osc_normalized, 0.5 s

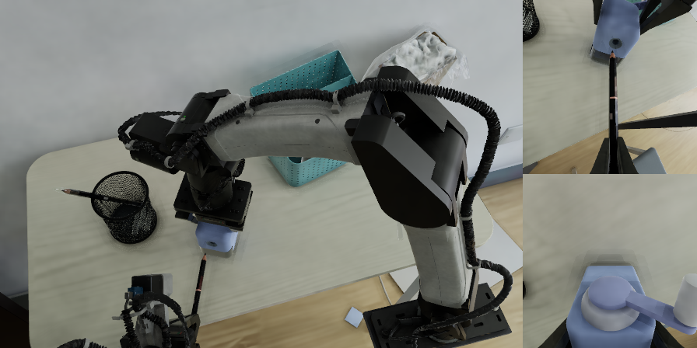R 220 -12 66, 0 -1 -100, -44 -90 1, 57. L 71 54 68, 63 -48 -61, -32 -88 36, 7. Camera -119 1 739, 52 -13 -85, -23 -97 1

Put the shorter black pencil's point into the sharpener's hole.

[0.002, -0.003, -0.006, 0.000, 0.000, 0.000, -0.06, 0.000, 0.000, 0.000, 0.000, 0.000, 0.000, 1.00]
